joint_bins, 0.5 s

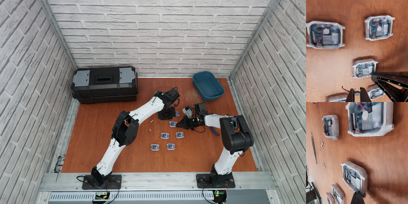R joints 10 104 48 -12 -45 24, 322 -127 22, 15 74 -65, -2 -66 -75, 0. L joints -44 134 119 -63 8 -46, 346 -71 68, 4 -24 -97, 1 -97 25, 6. Camera -148 50 987, 56 -2 -83, -1 -100 1

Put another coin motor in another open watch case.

128 128 128 128 128 128 1 126 132 124 141 132 127 6
